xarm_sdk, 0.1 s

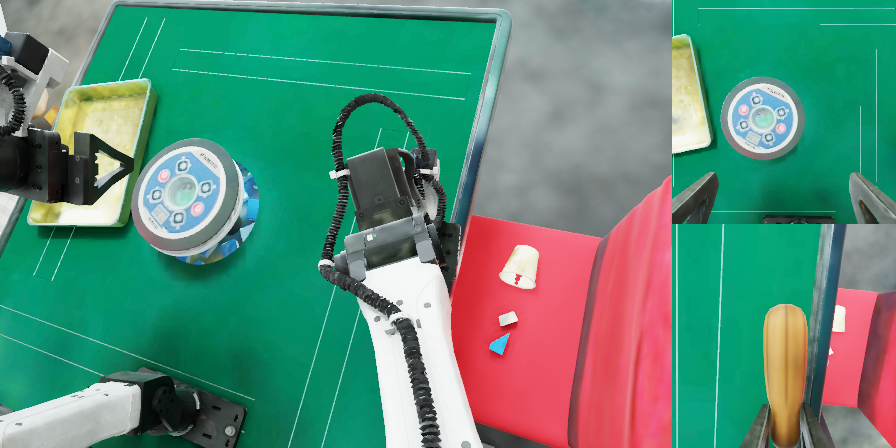R 318 -66 354, 32 4 -95, 12 -99 -1, 21. L 275 273 581, 46 0 -89, 1 -100 0, 94. Camera 173 -168 956, 22 34 -91, 29 -92 -27
right.set_servo_cartesian([318.4, -65.9, 353.8, -179.5, -18.9, 6.5])
right.set_gripper_position(187)
left.set_servo_cartesian([275.1, 273.5, 581.1, 179.7, -27.1, 0.6])
left.set_gripper_position(850)

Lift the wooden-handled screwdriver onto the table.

right.set_servo_cartesian([308.7, -6.0, 352.0, -180.1, -19.1, 0.7])
right.set_gripper_position(0)
